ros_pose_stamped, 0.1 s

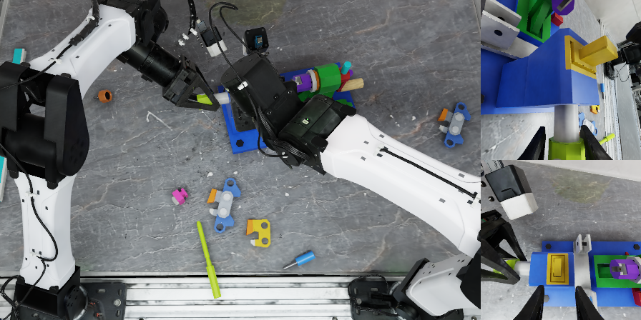R 345 -28 173, 69 15 -70, 22 -98 0, 32. L 362 51 102, -34 -78 -52, -71 -15 69, 36. Camera 3 6 815, 32 -1 -95, -1 -100 1
right_pose: {position: {x: 0.3453, y: -0.0283, z: 0.1735}, orientation: {x: -0.917, y: -0.102, z: -0.383, w: 0.040}}
right_gripper: {position: 0.0321}
left_pose: {position: {x: 0.3619, y: 0.0515, z: 0.1017}, orientation: {x: 0.755, y: -0.438, z: 0.053, w: 0.485}}
left_gripper: {position: 0.0357}

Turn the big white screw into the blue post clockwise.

right_pose: {position: {x: 0.3453, y: -0.0286, z: 0.1735}, orientation: {x: -0.917, y: -0.102, z: -0.383, w: 0.040}}
right_gripper: {position: 0.0323}
left_pose: {position: {x: 0.3601, y: 0.0547, z: 0.1070}, orientation: {x: 0.755, y: -0.416, z: 0.038, w: 0.505}}
left_gripper: {position: 0.0348}
